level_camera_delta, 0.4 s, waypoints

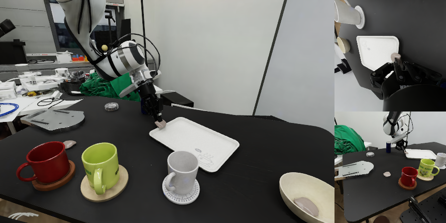R -29 345 635, 40 85 -35, -62 53 58, 15. Camera 392, 1 43 90, 100 -3 0

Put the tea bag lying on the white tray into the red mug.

R489460481528501533485
